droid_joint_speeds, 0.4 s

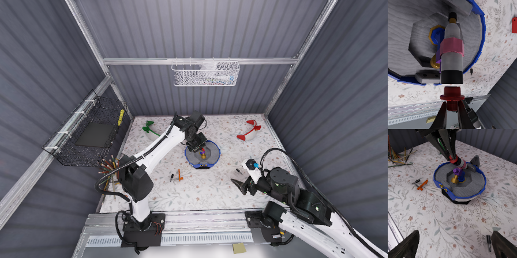R joints 45 26 36 -41 1 1, 157 -150 210, 63 61 -49, 69 -72 -1, 89. L joints -37 107 105 -69 20 -65, 298 4 191, 4 -44 -90, 41 -81 42, 12. Camera -59 56 792, 64 -1 -77, -2 -100 -1

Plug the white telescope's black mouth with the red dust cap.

[0.00, 0.00, 0.00, 0.00, 0.00, 0.00, 0.00, 0.01, 0.01, -0.02, 0.03, 0.00, 0.01, 1.00]
